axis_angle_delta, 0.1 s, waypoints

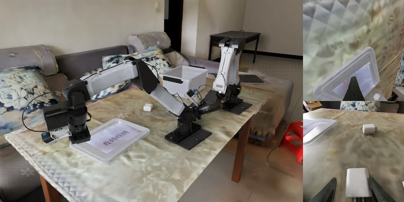R 92 112 28, 79 46 -41, 49 -87 -4, 60. L 175 662 83, 48 -13 -87, 84 -23 49, 0. Camera -533 988 553, 64 -66 -39, -71 -70 0

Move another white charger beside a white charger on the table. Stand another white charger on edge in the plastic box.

right position: 0.2 -0.6 -1.1; rotation: -0.98 -0.10 0.18 2.6; gripper: 6.0
left position: 0.0 0.0 0.0; rotation: 0.34 -0.62 -0.71 0.2
